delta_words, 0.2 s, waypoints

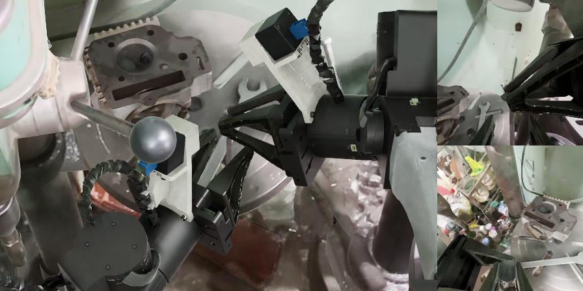R 11 739 473, -86 40 31, 43 25 87, 19. L 2 772 463, 54 -3 84, 83 -17 -53, 39. Camera 1386, -1 86 52, 100 1 0

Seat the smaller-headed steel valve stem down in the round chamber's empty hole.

R left 4 up 1 away 9 tipaway 3 tipright 2 close 19 L left 25 near 39 tipright 1 open 1
